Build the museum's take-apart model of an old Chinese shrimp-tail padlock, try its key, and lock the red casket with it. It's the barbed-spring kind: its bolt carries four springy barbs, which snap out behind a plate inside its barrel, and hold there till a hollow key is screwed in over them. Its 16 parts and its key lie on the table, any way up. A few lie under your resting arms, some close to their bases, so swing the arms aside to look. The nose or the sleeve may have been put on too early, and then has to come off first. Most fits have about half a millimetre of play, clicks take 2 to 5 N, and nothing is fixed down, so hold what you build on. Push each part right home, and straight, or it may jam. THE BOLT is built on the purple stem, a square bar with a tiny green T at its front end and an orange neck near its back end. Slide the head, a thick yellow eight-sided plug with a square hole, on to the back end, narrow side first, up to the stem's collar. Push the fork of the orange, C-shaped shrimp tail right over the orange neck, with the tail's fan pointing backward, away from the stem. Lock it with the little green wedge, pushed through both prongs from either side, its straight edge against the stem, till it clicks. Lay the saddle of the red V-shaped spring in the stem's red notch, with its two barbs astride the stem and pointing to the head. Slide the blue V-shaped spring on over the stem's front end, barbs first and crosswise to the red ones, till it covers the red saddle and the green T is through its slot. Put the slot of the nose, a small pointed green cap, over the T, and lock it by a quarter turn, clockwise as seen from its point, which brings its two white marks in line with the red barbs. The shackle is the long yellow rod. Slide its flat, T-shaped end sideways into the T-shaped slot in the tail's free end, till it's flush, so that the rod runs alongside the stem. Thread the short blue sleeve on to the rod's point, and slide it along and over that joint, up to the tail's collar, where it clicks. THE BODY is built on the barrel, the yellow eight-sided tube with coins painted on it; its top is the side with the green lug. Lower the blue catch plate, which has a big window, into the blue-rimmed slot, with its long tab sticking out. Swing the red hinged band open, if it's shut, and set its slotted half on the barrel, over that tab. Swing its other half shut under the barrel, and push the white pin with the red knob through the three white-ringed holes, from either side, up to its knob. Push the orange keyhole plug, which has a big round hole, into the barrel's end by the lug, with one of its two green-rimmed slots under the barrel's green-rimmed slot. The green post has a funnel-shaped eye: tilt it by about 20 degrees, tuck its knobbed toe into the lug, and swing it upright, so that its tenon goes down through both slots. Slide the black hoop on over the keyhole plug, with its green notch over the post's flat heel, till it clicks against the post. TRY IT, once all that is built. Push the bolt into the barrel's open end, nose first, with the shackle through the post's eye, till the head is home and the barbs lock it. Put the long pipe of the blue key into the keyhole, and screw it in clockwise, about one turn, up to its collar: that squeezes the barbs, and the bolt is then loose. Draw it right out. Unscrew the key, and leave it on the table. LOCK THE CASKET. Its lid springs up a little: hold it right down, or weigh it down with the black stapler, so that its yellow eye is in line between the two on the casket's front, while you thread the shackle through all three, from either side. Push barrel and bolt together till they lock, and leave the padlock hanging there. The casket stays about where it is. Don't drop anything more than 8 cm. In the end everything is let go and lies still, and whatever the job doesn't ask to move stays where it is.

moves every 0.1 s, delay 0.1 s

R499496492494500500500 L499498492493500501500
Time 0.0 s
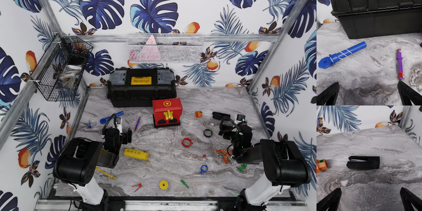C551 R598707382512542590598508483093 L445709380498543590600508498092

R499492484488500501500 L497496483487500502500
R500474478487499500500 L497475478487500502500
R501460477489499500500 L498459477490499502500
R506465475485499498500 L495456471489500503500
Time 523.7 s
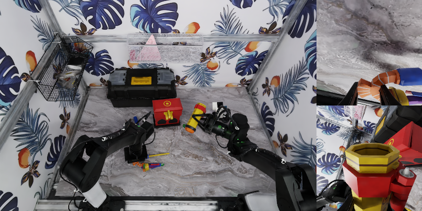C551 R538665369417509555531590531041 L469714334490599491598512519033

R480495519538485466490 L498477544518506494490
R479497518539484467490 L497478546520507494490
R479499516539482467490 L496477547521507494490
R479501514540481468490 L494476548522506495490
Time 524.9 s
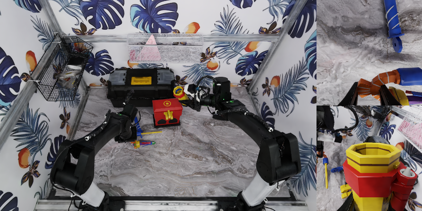C551 R524656391413530540526460588041 L458704361494597523599503511033

R478515500538473479490 L490466538521498500490
R478513499536475482490 L499469534518499499490
R478510500533476485490 L509471530516500499490
R482522497520481490490 L518473527515502498490
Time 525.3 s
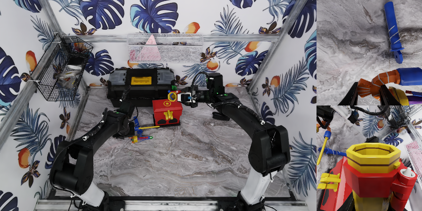C551 R519659395413535534496426567041 L455700367492595531599504513033

R485536493509486494490 L521477524513502498490
R489534489500491497490 L517483520511501497490
R491526489497493499490 L511486519510499497490
R491513490496494501490 L505487517509498497490
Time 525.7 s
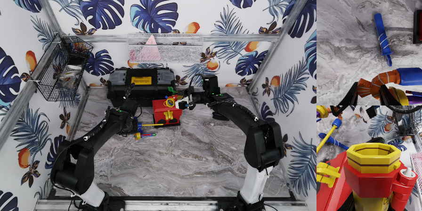C551 R517666396413539531483418554041 L459697369493593535600504509033

R491506491497495502490 L505487517509498497490
R491506491496495502490 L505486517509498497490
R491507490495495502490 L505486517510498497490
R492508491495496501490 L504488516509499498490
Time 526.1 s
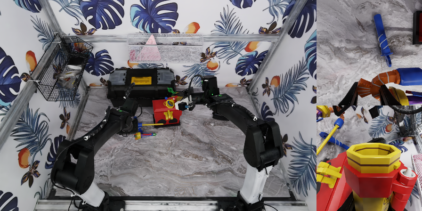C551 R517666396412538530482417553041 L460697370493593536599503510033

R495507493496497501490 L503490512507499498490
R498505496496499500490 L502492507505500499490
R500503498 L502494504503500499490
R501502499 L501496501
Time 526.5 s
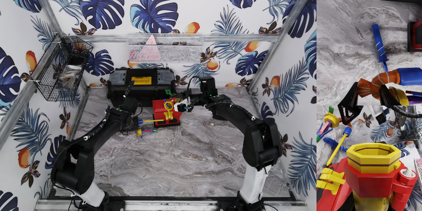C551 R515668394411538526481418554041 L460695373494591541599501511033

L501497499
L500497499
L500497499
L500498499
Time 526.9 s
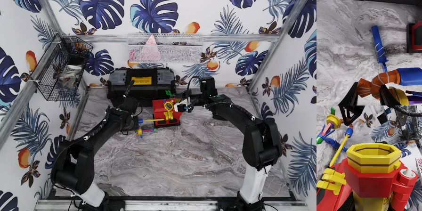C551 R515668393411538525481419555041 L461695374495591542599501511033

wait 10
R500502501
R500505502
R500508502
R501511502
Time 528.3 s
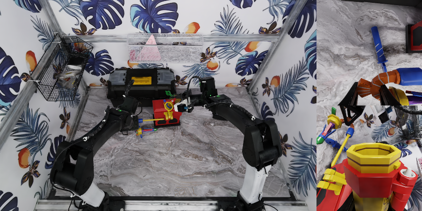C551 R515669393411539525481419556041 L461694374495590543599500511033

R500514502
R501516502
R501513502
R501512502
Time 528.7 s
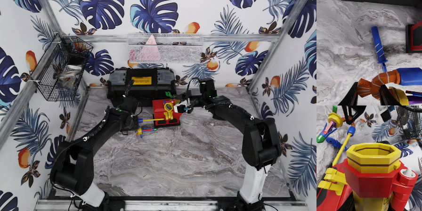C551 R515671393411539525481420556041 L461694374495590543599500511033

R501512503
R501511502
R501510502
R501508501
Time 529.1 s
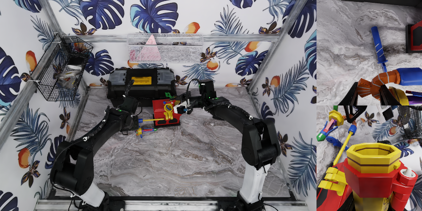C551 R515672394411538525481419556041 L461694374495590543599500511033

R501507501
R501507501
R501507501
R501507501
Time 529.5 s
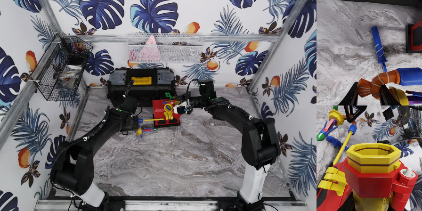C551 R515673394411538525481419555041 L461694374495590543599500511033

R501506501
R501504501
R501503500
R501503500
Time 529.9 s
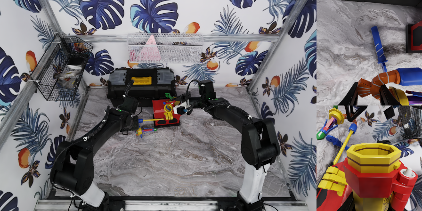C551 R514674394411538525481419555041 L461694374495590543599500511033

R501503499
R501503499
R500503499
R500503499
R500503499
R501503499
R501502499
R501502499
R500502499
R500502499
R500502499
R501502499
R501502499
R500502499
R500502499
R500503499
R501505500
R501505500
R500505499
R500505499
R500504499
R500505499
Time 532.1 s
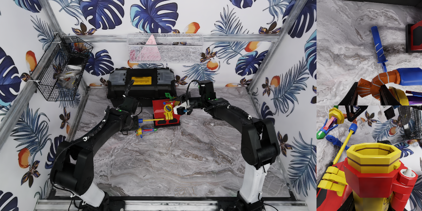C551 R514674394411538525481418554041 L461694374495590543599500511033

R500505499
R501505500
R501504500
R501504500
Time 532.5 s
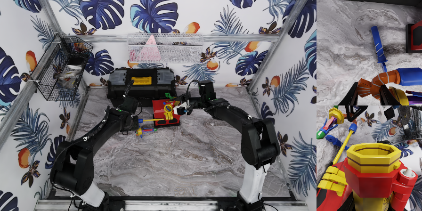C551 R514674394411537525481418554041 L461694374495590542599500511033

R500504499 L502500500500500499490
R500504499 L503500501501500498490
R501504500 L504501501501499497490
R501504500 L505501502501499496490
R501504500 L505498503502499496490
R500504500 L504497505503499497490
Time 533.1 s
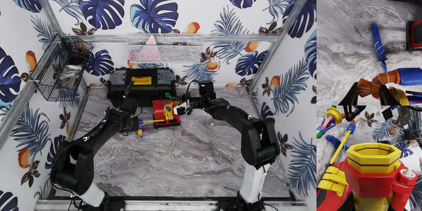C551 R514674394411537525481418554041 L461695373496591541599499511033

R501503500 L503497505503499498490
R501503500 L503496505503499498490
R501503500 L503496505503499498490
R501503500 L502496504503499498490
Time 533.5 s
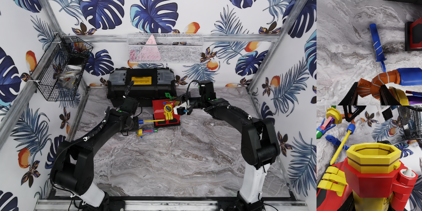C551 R514674394411537525481418554041 L461695373497591542599498511033

R501503500 L502497503
R501503501 L501499501
R500503500
R500503500
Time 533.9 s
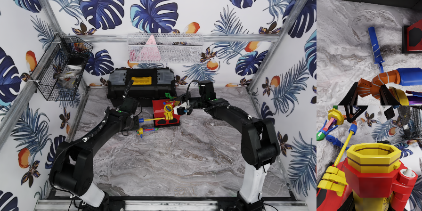C551 R514674394411537525481418554041 L462694374498590544599496512033

R501503501
R501503501
R501503501
R500503500 L501500500
R501503501 L502500500
R501503501 L503500501
R501503501 L503500501
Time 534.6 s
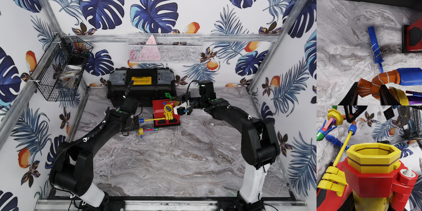C551 R514674394411537525481418554041 L462694374498590544599496511033

R501503500 L503500502
R500502500 L503500502499499500490
R500503500 L503500503
R501503501 L504500503
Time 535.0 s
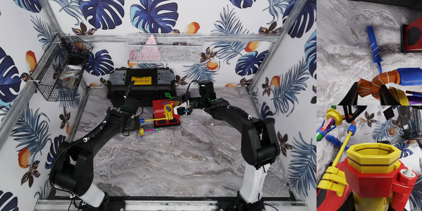C551 R514674394411537525481418554041 L463694373499590544599496512033

R501502501 L503499503
R501503501 L503499503
R500503500 L503499504
R500503500 L503499504
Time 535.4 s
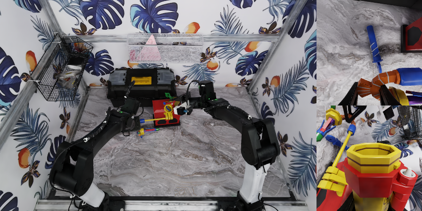C551 R514674394411537525481418554041 L463694373498590544599496512033

R501502501 L503499504
R501502501 L503500504
R501502501 L502501502
R500502500
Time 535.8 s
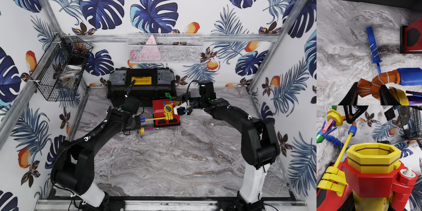C551 R514674394411537525481418554041 L464694374498590544599496512033

R500502500
R500502500
R501502500 L501501500
R500502500 L502501500
L504500500
L504500500
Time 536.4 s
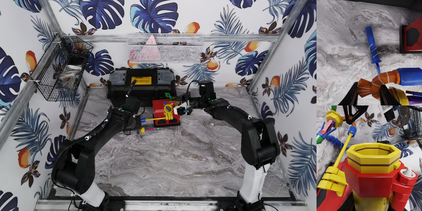C551 R514674394411537525481418554041 L465694374498590543599496512033

L507500500
R501502500 L508500500
L510499501
L510499501
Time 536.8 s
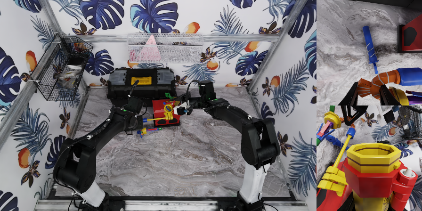C551 R514674394411537525481418554041 L467695374498590543599496512033

L510499501
R500502500 L509499501
L509499501
L509499501
